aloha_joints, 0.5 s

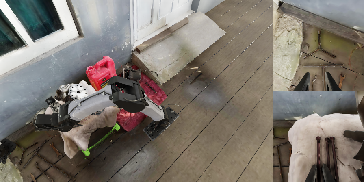R joints 59 119 93 -37 37 49, 336 68 321, 70 0 -72, 1 -100 2, 12. L joints 11 120 66 -7 -4 -8, 449 408 181, 45 17 -88, 34 -94 -1, 29. Camera -120 -17 1014, 39 -34 -85, -66 -75 -1
[0.195, 2.102, 1.159, -0.122, -0.073, -0.142, 0.32, 1.027, 2.074, 1.631, -0.651, 0.648, 0.849, 0.14]

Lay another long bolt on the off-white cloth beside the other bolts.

[0.195, 2.102, 1.159, -0.122, -0.073, -0.142, 0.33, 1.057, 1.932, 1.600, -0.716, 0.654, 0.890, 0.12]
